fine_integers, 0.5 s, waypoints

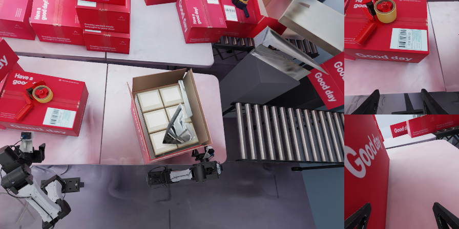R 185 -561 89, 97 14 -19, 10 -97 -23, 93. L 189 351 330, 67 -5 -74, -8 -100 -1, 61. Camera -9 -23 1415, 29 -25 -92, -8 -97 24
18549,-56103,8923,-22542,955,-18230,9264,18906,35068,32964,29054,-1258,11203,6149

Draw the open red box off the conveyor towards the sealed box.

18509,-52476,9156,-22118,1606,-17596,9448,18873,35071,32865,29062,-1288,11138,6150
